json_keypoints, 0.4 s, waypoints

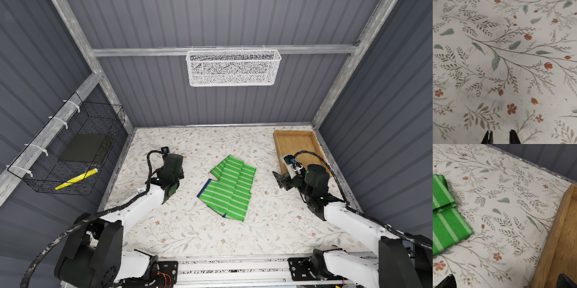R 355 -234 119, 84 31 -44, 43 -88 20, 77. L 378 265 113, 75 26 -61, 29 -95 -5, 15. Camera -54 60 794, 64 -1 -77, -2 -100 -1
{"right": {"points": [253.7, -270.8, 171.7, 334.1, -190.7, 109.5, 375.5, -276.4, 128.4]}, "left": {"points": [288.5, 233.2, 186.9, 383.0, 248.1, 112.5, 372.9, 281.0, 114.3]}}

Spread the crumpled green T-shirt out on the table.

{"right": {"points": [257.9, -245.4, 191.1, 318.2, -158.4, 117.7, 376.3, -226.3, 144.1]}, "left": {"points": [292.3, 299.1, 163.8, 388.6, 292.0, 88.3, 380.0, 340.8, 89.1]}}
